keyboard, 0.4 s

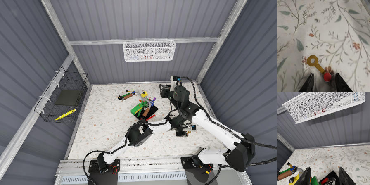R 157 559 515, -32 19 93, 91 34 24, 47. L 351 884 320, 70 70 -11, -15 -1 -99, 37. Camera 898, -1 77 64, 100 1 0

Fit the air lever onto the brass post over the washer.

R> x1 L> d1 w1
